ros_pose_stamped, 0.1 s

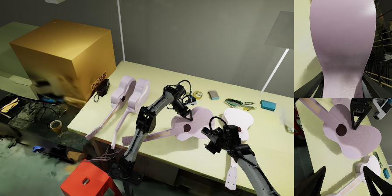R 275 -115 240, 55 50 -67, 83 -32 45, 89. L 416 27 196, -7 -72 -69, -66 -48 58, 67. Camera -387 12 1136, 66 25 -71, 36 -93 0
right_pose: {position: {x: 0.2754, y: -0.1152, z: 0.2399}, orientation: {x: -0.703, y: -0.584, z: -0.406, w: 0.015}}
right_gripper: {position: 0.0889}
left_pose: {position: {x: 0.4162, y: 0.0274, z: 0.1955}, orientation: {x: 0.855, y: -0.338, z: 0.108, w: 0.380}}
left_gripper: {position: 0.0671}

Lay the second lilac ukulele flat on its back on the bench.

right_pose: {position: {x: 0.2741, y: -0.0591, z: 0.2248}, orientation: {x: -0.593, y: -0.671, z: -0.445, w: 0.010}}
right_gripper: {position: 0.0876}
left_pose: {position: {x: 0.3944, y: 0.0044, z: 0.1864}, orientation: {x: 0.827, y: -0.342, z: 0.088, w: 0.438}}
left_gripper: {position: 0.0265}
